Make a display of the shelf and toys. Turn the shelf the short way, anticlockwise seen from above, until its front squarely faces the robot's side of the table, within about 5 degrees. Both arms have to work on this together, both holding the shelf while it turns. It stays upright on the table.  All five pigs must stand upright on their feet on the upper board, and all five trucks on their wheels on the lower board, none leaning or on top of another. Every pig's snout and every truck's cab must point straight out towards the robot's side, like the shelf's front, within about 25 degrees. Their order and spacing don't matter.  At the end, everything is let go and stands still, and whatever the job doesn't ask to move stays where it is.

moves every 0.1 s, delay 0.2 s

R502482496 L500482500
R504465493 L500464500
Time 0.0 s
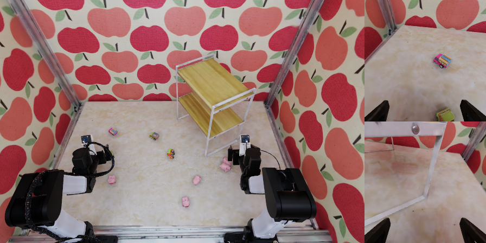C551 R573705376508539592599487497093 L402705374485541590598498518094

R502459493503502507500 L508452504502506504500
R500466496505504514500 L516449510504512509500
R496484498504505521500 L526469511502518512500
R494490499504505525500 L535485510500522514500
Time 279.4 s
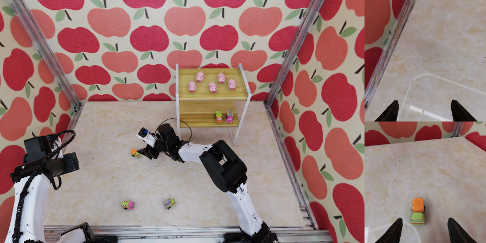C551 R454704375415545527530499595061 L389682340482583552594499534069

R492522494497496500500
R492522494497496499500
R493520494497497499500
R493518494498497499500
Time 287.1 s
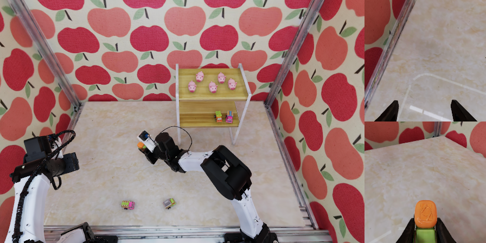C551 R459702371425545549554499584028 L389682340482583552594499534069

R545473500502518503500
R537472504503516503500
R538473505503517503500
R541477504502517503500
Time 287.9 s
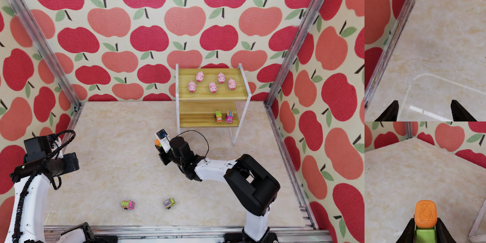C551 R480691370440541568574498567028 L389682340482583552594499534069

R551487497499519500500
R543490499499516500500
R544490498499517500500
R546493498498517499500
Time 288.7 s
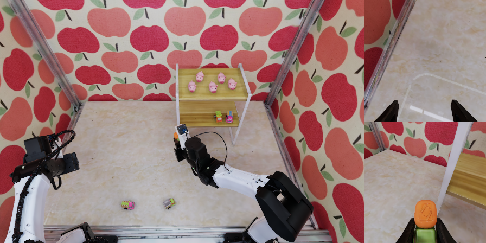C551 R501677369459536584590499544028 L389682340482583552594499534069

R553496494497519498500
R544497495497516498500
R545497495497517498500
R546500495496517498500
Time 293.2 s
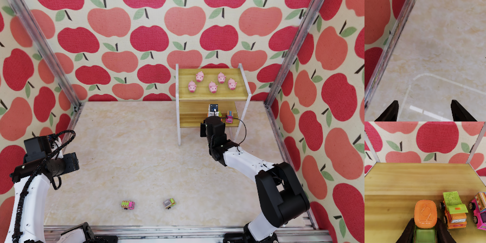C551 R535677395501538593600499500028 L389682340482583552594499534069

R498505506
R499502503
R499500502501500500514
R499500501500500500511
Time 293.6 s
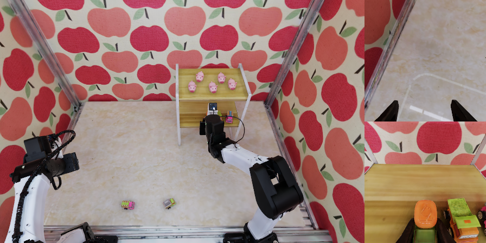C551 R534679399500536593600500500028 L389682340482583552594499534069

R500501501500500500506
hold
R500503500
R500503500
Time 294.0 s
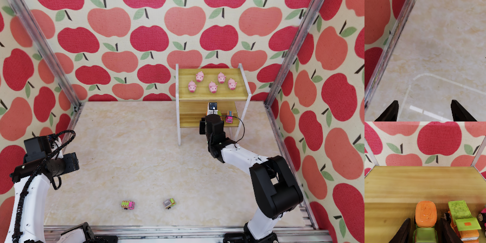C551 R534678399499536593600500500039 L389682340482583552594499534069

R500503500
R500503500
R500501485
R500498470
R500497465
R500493458499493499500
R500494457498487499500
R499501453496480497500
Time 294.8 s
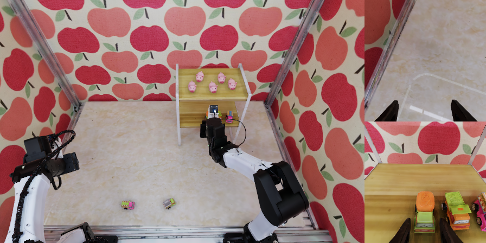C551 R534675392498534594600501502039 L389682340482583552594499534069

R496505454495475496500
R492511456495473496500
R487516455494471496500
R481522454493469496506
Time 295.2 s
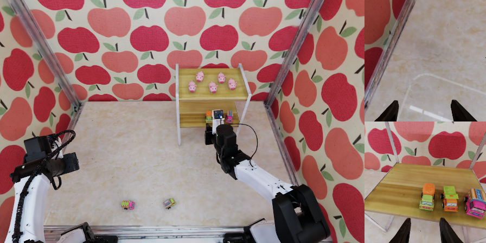C551 R535671382483532593598500518039 L389682340482583552594499534069

R478524454493469496506
R475527455494468496506
R474529456494468496500
R473531457494468496500
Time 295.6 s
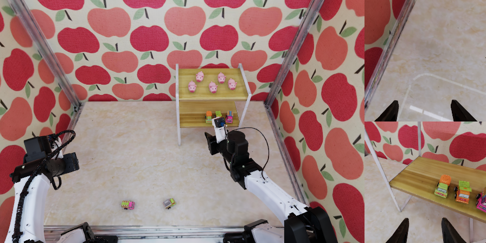C551 R531672370458533584589498546045 L389682340482583552594499534069

R473530457494469496500
R472530456494469497505
R473530456494469497505
R474530456494469497505
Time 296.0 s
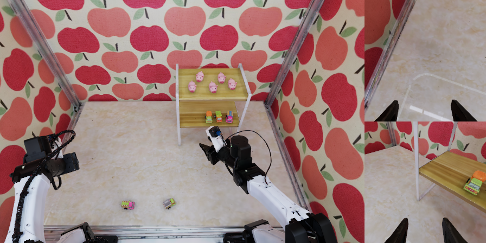C551 R524677361437536569573496569048 L389682340482583552594499534069

R475531456494469497500
R476535455493469497500
R476536453492469497500
R476535451492468497505
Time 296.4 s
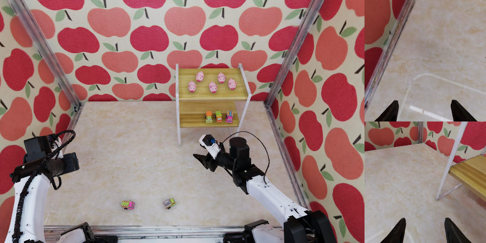C551 R518680354423537552554493584052 L389682340482583552594499534069

R476533450492468497505
R475530450492468498505
R475525451493468499500
R476520453494468499500
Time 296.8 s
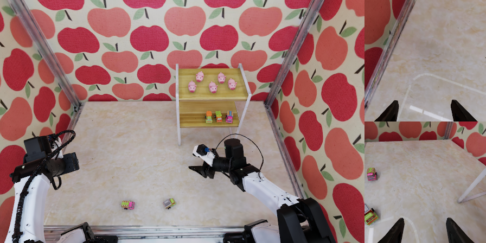C551 R512688345414542529530494595057 L389682340482583552594499534069

R478518454494469499500
R479519453494469499505
R481521451492469499505
R482522450492469499500
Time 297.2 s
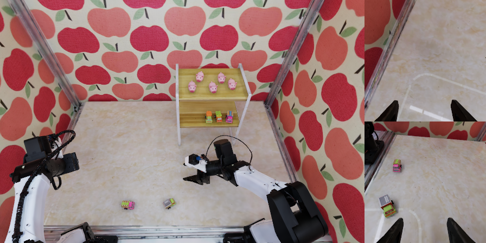C551 R504693336410544504501493600060 L389682340482583552594499534069

R484521450491469498500
R487521452491471498500
R492519456490474499500
R496517458489478499500
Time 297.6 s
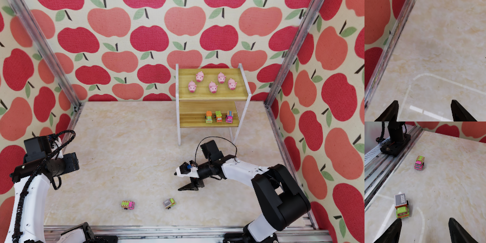C551 R496701327415547476469492595063 L389682340482583552594499534069

R501510465489485499500
R504508470489490499500
R506508474489494499500
R505510476488495499500
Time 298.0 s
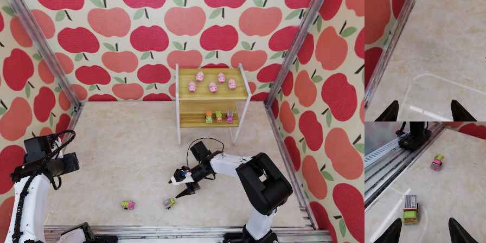C551 R494706323420549464455492589063 L389682340482583552594499534069

R504510477488496499500
R504509477488496499500
R504508478488497499500
R504509477488497499500
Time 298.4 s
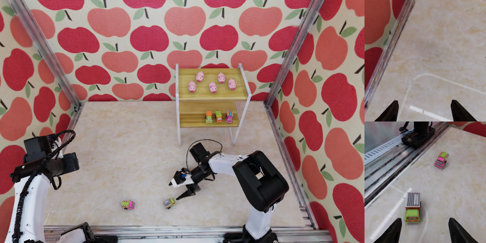C551 R494709322422549462452492588063 L389682340482583552594499534069

R504507477488497499500
R505505477488497499500
R506503476488497499500
R506502476487498499500
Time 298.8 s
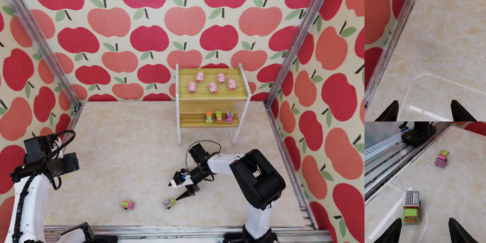C551 R493710322422549462452492587063 L389682340482583552594499534069

R506502476487498499500
R506502476487498499500
R506502476486498498500
R507503475486498498500
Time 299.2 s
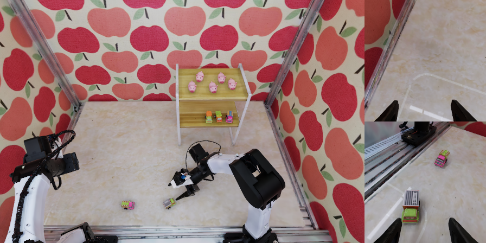C551 R493711322422549462451490587063 L389682340482583552594499534069

R507503475486498498500
R507503475486498498500
R507503475486498498500
R507502475486498498500
R507503477487498497500
R506502483490499497500
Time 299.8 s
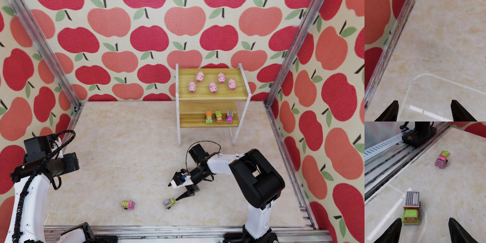C551 R493711321422547460451492587063 L389682340482583552594499534069

R505501487492499498500
R504501488493499498500
R504501488493499498500
R504501488493500498500
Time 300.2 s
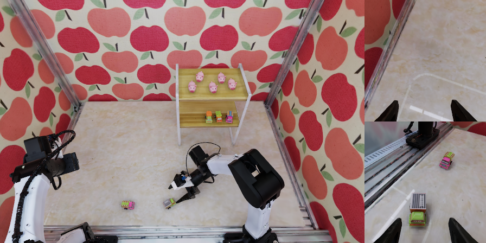C551 R493711319422547458450495587063 L389682340482583552594499534070

R504501489493500498500
R505501489493500498500
R504501489493500498500
R504501490493500498500
R504501490494500498500
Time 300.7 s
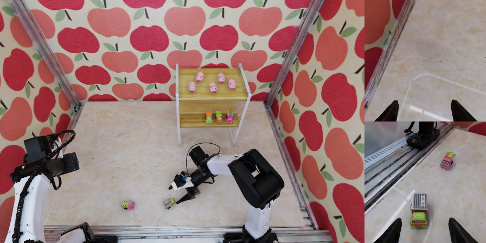C551 R494711319422546458450495587063 L389682340482583552594499534070

R504501490494500498500
R504501490494500498500
R504501490494500498500
R504500490494500498500
R503500492494500498500
R502499494496500498500
R502499495496500498500
R502499496496500498500
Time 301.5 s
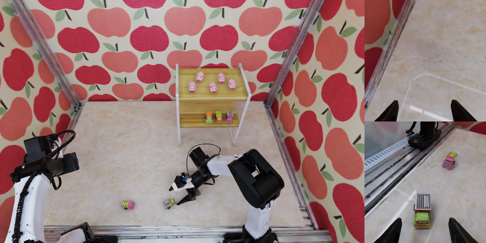C551 R494711318422546457450497587063 L389682340482583552594499534070

R502499496497500498500
R501499497497500499500
R501499497
R501499497
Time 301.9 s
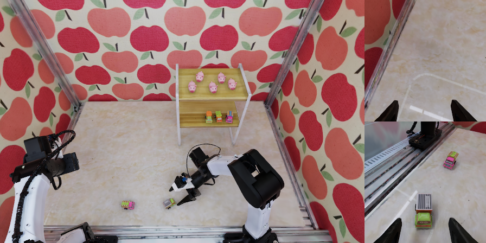C551 R494711317423546456450498587063 L389682340482583552594499534070

R501499497
R501499497
R501499497
R501499497
R501499498
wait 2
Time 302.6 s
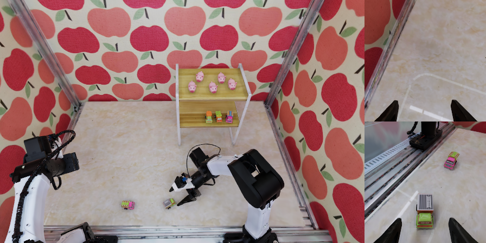C551 R495711317423545455450500587063 L389682340482583552594499534070

hold
hold
hold
R494506499500500500495
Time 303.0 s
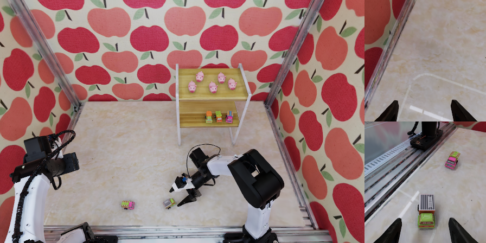C551 R495711316423545455450501587063 L389682340482583552594499534070

R488512497501500500495
R485518495501500500491
R486522495501501500491
R488521499502502500491
R490519502503502501500
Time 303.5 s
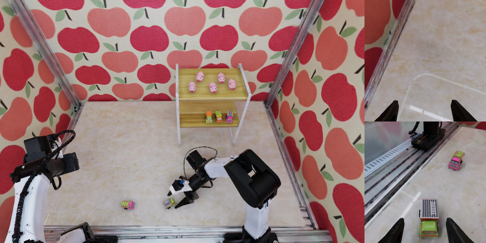C551 R492715313424545453449503586052 L389682340482583552594499534070

R492513505503502501500
R495509506504502501500
R497505506504501500495
R499504504503501500495
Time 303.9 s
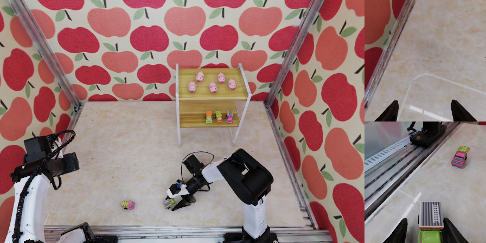C551 R489719313423544453450504586048 L389682340482583552594499534070

R500504503503501499491
R500505503503501499491
R500505503503500499491
R500505503503500500491
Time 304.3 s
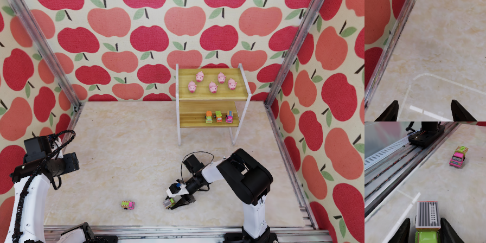C551 R489719313423544454450503586037 L389682340482583552594499534070

R500504503503500499491
R500504503503501499491
R500504503503501499491
R500504503503500499495
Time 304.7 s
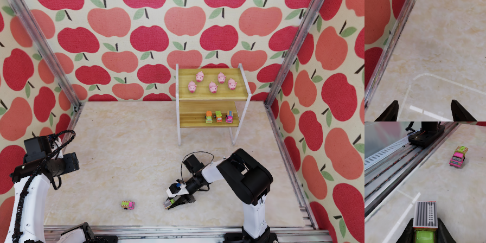C551 R489719313423544454450503586028 L389682340482583552594499534070

R500504503503500500495
R500505503503500500495
R500504503503500500506
R499492503503504500500
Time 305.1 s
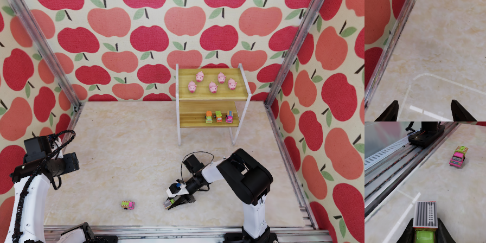C551 R489719313423544454450503586027 L389682340482583552594499534070

R499480503503507500500
R501470506504514500500
R500464513506520501500
R502468521506525501500
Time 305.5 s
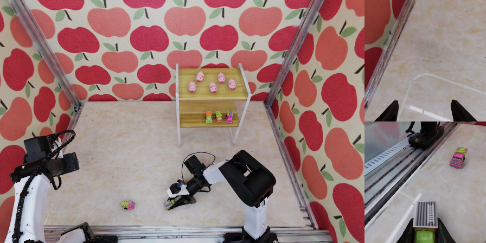C551 R490714311421543456454505588027 L389682340482583552594499534070

R504472528505528500500
R505475536505530500500
R507474540506531501500
R510475543506533501500
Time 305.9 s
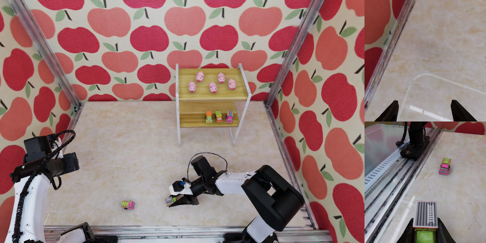C551 R492705313414544474473504596027 L389682340482583552594499534070

R512475544506533501500
R514475545507533501500
R515475546507533502500
R517476546507534502500
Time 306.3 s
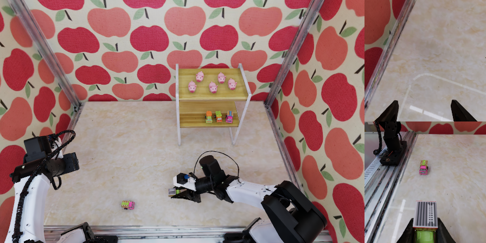C551 R495699320410544497499504600027 L389682340482583552594499534070

R518475546507534502500
R519473547508534502500
R520471547508535502500
R522472546508535502500
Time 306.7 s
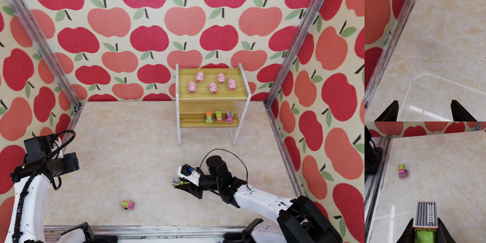C551 R499694328413545521525503597027 L389682340482583552594499534070

R523472546507535502500
R523470545507535502500
R523467545508535502500
R522461545509535503500
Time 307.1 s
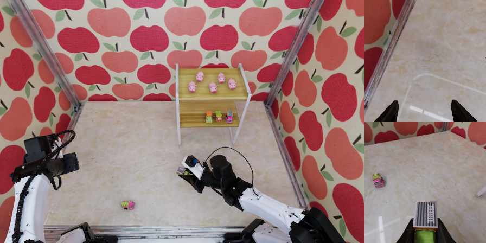C551 R504691336421545542547502588027 L389682340482583552594499534070

R523455546511535504500
R524453546511536505500
R525452545511536505500
R525452544512535505500
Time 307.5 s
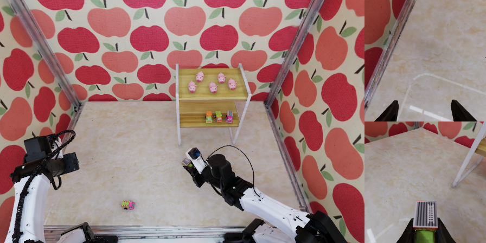C551 R510687345438547563572500570027 L389682340482583552594499534070

R526453544511536504500
R527457543511536504500
R528457542510536504500
R528457542511536504500
